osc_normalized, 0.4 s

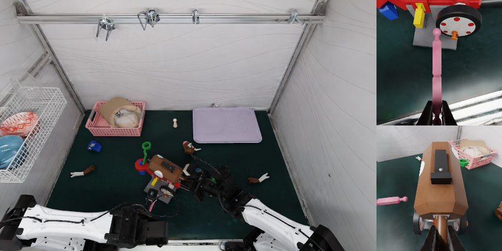R 219 -52 167, 44 82 -37, 89 -46 2, 16. L 95 88 132, 52 -3 -85, -32 -93 -16, 10. Camera -125 -61 900, 65 -1 -76, -1 -100 0

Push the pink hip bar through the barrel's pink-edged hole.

[0.000, 0.000, 0.000, 0.000, 0.000, 0.000, 1.00, 0.066, -0.170, 0.139, -0.096, 0.005, -0.059, 1.00]
